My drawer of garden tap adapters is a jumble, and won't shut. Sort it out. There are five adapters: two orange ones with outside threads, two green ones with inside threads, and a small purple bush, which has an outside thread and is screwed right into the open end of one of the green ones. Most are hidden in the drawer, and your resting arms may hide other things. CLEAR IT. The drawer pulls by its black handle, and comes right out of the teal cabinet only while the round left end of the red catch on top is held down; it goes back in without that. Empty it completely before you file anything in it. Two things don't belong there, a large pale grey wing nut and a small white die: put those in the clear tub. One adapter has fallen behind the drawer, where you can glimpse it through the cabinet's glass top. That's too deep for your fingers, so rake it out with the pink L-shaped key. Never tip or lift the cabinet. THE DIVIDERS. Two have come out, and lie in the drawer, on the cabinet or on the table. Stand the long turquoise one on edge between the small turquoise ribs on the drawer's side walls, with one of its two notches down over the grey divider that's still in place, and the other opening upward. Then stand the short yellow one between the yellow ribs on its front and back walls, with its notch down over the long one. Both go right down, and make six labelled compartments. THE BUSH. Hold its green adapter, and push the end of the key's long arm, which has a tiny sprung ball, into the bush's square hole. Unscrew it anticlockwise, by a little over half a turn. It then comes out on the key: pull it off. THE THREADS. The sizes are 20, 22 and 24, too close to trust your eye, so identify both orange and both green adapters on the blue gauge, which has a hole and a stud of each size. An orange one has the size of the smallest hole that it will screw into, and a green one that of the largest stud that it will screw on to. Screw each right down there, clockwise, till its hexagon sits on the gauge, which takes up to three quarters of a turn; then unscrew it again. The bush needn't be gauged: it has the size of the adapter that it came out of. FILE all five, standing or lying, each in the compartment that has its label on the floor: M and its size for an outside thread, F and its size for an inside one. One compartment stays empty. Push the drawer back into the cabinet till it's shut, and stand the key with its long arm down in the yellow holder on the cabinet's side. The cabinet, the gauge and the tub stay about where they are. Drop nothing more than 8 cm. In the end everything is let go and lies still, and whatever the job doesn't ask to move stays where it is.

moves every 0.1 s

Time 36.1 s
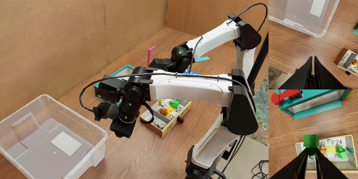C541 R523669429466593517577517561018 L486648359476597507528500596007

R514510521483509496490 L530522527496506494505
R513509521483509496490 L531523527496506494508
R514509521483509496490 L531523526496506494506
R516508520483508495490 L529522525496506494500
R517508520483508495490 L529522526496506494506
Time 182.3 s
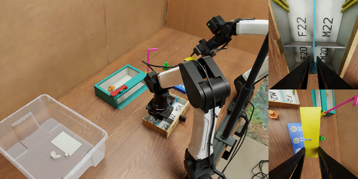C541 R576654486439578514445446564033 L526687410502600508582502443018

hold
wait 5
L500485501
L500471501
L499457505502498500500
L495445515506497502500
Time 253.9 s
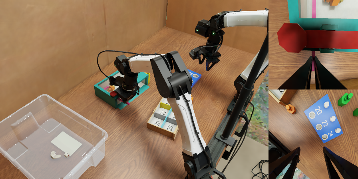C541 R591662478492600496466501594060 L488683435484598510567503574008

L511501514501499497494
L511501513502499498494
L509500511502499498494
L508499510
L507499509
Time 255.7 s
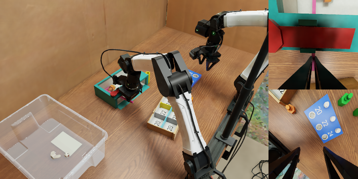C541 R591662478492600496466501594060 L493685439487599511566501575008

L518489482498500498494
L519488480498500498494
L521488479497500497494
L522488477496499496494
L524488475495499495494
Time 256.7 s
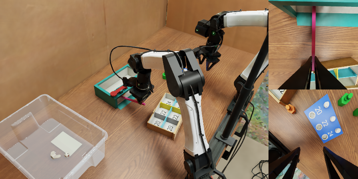C541 R591662478492600496466501594060 L507679428495600503567501574008

L527488474495499495494
L526489474495499494494
L526489474495499495494
L525490475495499495494
L525490474495499495494
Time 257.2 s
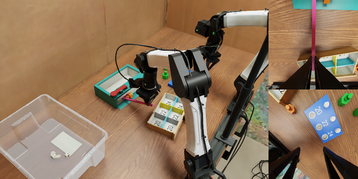C541 R591662478492600496466501594060 L515676423501600498567501574008

L525490474495499495494
L518493478496499496494
L517493479497499496494
L516494478496499496494
L518493477496499496494
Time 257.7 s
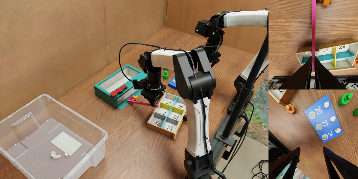C541 R591662478492600496466501594060 L521674419505600496566500575008

L514494481497500497494
L513495482497500498494
L512496481496500498494
L513496480495499497494
L513495480496499497494
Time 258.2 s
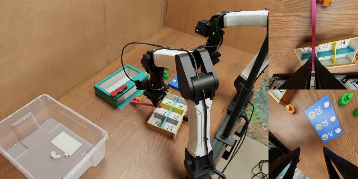C541 R591662478492600496466501594060 L524673417507600494567500575008

L513495480496499497494
L512495481497500498494
L509496483497500498494
L507497484497500499494
L506497485497500499494
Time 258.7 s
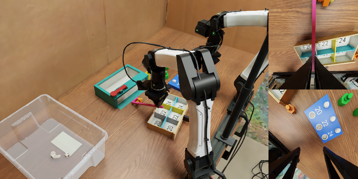C541 R591662478492600496466501594060 L525672416508600494567500575008

L506497485497499499494
L506497485497499499494
L504498489
L503499493
L502500496
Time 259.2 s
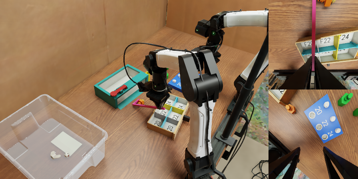C541 R591662478492600496466501594060 L527671413508599492566501575008

L501500498
hold
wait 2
L499499500505498506494
L497497500509496512494
L495493501513495517494
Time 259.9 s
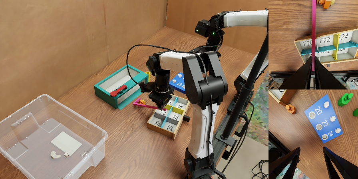C541 R591662478492600496466501594060 L528671412504600498565499576008

L492492500513493520494
L489494499512490521494
L488496498511488522494
L485499499507483519494
L482501500504479515494
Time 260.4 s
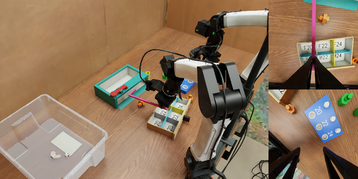C541 R591662478492600496466501594060 L528669412483597515558498581008

L479500506502475511494
L478498509501472508494
L479500511500471506494
L479498514501471505494
L480498513501471505494
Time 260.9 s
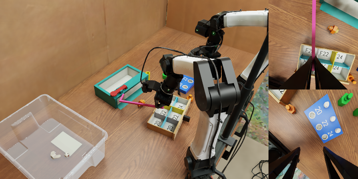C541 R591662478492600496466501594060 L524669413473596505527502596008

L480499512502470505494
L479500512502470505494
L479501511501470505494
L479501512501470505494
L477502511501470506494
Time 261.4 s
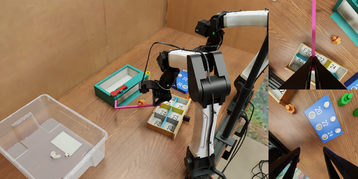C541 R591662478492600496466501594060 L522670416472596495494504600008

L476503511502470506494
L476505510502470506494
L475507510501470505494
L475508510500470505494
L473514512501470505494
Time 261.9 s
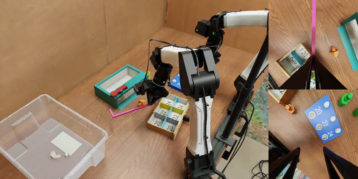C541 R591662478492600496466501594060 L517671419473595484459504591008

L472520513501470505494
L472529513500478504494
L474534512500486503494
L478531510500493503494
L482527508500496503494
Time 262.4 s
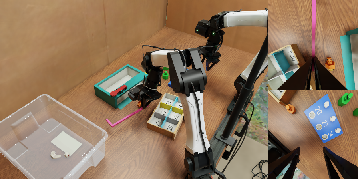C541 R591662478492600496466501594060 L511681423475595479441502580008

L486524505499498502494
L488524502
L489525499497499502494
L490522497497499501494
L491522494496499501494
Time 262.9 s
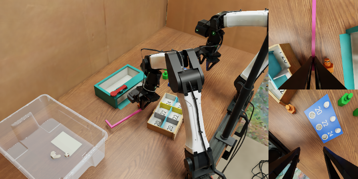C541 R591662478492600496466501594060 L510685426475595482440499580008

L491521494496499501494
L492523493496499501494
L492523493495499501494
L492522493495499501494
L492519494496499501494
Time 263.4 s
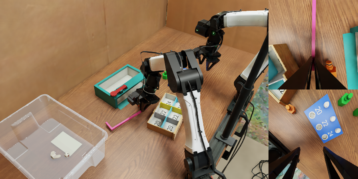C541 R591662478492600496466501594060 L510689425475595481440500580008

L492516494496499501494
L492514494496499501494
L491514494496499501494
L491514494496499501494
L492514494496499501494
L493510495497499501494
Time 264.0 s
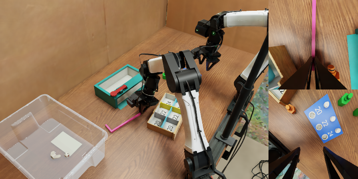C541 R591662478492600496466501594060 L509692424475595479439502579008

L495504498
L496501499
L498501500
hold
hold
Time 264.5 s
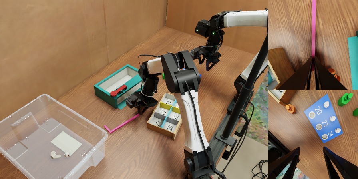C541 R591662478492600496466501594060 L508692424474594478439502579008

hold
L500500500500501500514
L500500500500501500514
L500500500500500500510
hold
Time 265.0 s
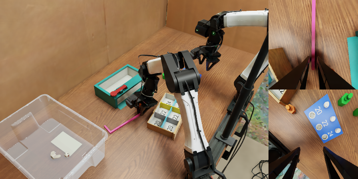C541 R591662478492600496466501594060 L508693424474594478439501579020

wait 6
L499478503
L498456507
L496448514506499498500
L495450520514497496500
L498466515518494491500
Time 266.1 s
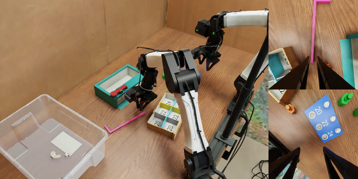C541 R591662478492600496466501594060 L507684424477594475438506578020

L501477515521493487500
L504484517523492485507
L508490515522493483507
L510491514521493481506
L510489515521493481500
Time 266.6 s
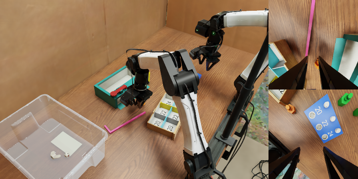C541 R591662478492600496466501594060 L505683428496600497428499570028

L510487517522493481500
L510486518523493482500
L511484515518495486500
L511484514517495486505
L510483516519494486505
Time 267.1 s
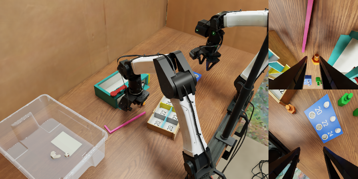C541 R591662478492600496466501594060 L506684431512598514423500564031

L507483514516495488500
L508482513516494487500
L507482516518493486500
L508483513516494487500
L508481510512496491500
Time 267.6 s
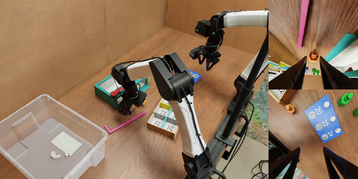C541 R591662478492600496466501594060 L506685434524592532418502557034

L508480509509498494500
L506479508507499497500
L504479508506499498500
L503480507506499498500
L503483506505499499500
